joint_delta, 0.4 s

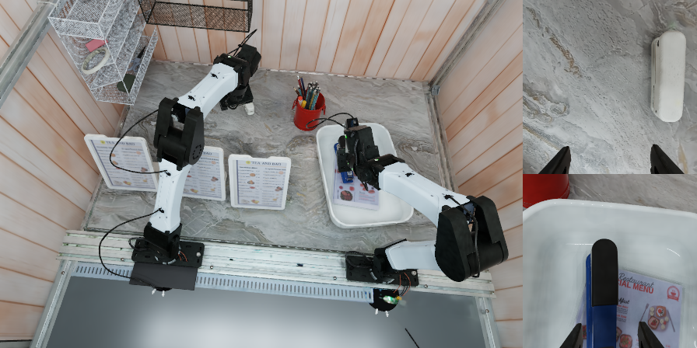R joints 26 77 41 -16 20 7, 328 -209 101, 67 -5 -74, 14 -97 18, 41. L joints -20 128 115 -62 -18 -44, 484 175 110, 34 19 -92, 43 -90 -3, 58. Camera -188 38 921, 46 2 -89, 8 -100 2

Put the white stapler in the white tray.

R500500500500500500501 L489543533596488532501
